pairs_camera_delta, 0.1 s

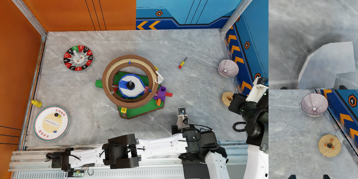R 417 33 625, 28 -36 89, 92 37 -14, 29. L 232 188 793, 12 -11 99, 99 -8 -13, 56. Camera 837, 0 -36 -93

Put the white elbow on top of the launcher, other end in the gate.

R: position x=+0 y=+0 z=+2 rotation rx=-0.6 ry=+0.0 rz=-0.3 grip=-1 | L: position x=+0 y=+2 z=+4 rotation rx=-0.4 ry=+0.0 rz=+0.4 grip=-1
